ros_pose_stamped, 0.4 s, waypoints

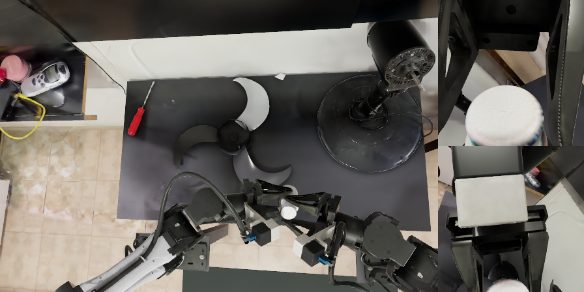R 139 -14 369, 29 93 -21, 81 -13 57, 49. L 160 -8 330, 15 -97 -22, -82 0 -57, 43. Camera 147 0 1081, 17 18 -97, 3 -98 -18
right_pose: {position: {x: 0.1391, y: -0.0142, z: 0.3686}, orientation: {x: -0.456, y: -0.630, z: -0.596, w: 0.201}}
right_gripper: {position: 0.0490}
left_pose: {position: {x: 0.1600, y: -0.0082, z: 0.3301}, orientation: {x: 0.408, y: -0.665, z: 0.576, w: 0.244}}
left_gripper: {position: 0.0432}

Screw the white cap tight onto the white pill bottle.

right_pose: {position: {x: 0.1398, y: -0.0139, z: 0.3668}, orientation: {x: -0.457, y: -0.630, z: -0.595, w: 0.201}}
right_gripper: {position: 0.0482}
left_pose: {position: {x: 0.1599, y: -0.0081, z: 0.3297}, orientation: {x: 0.408, y: -0.665, z: 0.576, w: 0.244}}
left_gripper: {position: 0.0000}
